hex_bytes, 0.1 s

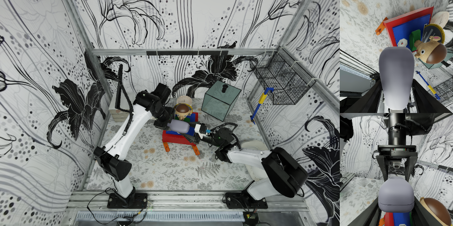R 65 615 405, -94 -18 30, 35 -33 88, 54. L -1 604 426, 39 90 18, 34 -33 88, 56. Camera 901, -1 77 63, 100 1 0

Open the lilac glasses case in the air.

7FA8007FC7F380C80D9A88057FD7F27907FD801941
